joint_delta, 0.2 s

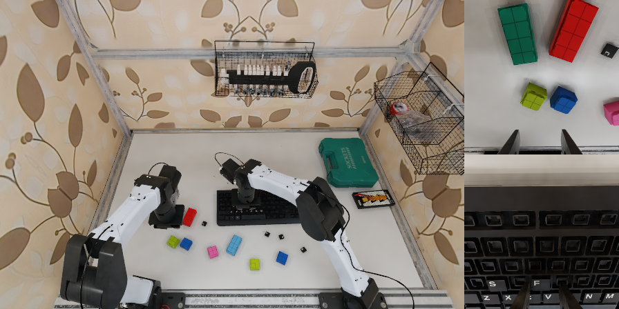R joints 45 134 109 -64 3 44, 326 12 27, 4 -1 -100, 2 -100 1, 26. L joints -11 81 57 -67 0 -11, 218 262 103, -2 0 -100, 0 -100 0, 36. Camera -123 52 905, 63 1 -78, 0 -100 -1

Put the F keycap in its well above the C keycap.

R503497530475504502500 L500500500500500500499
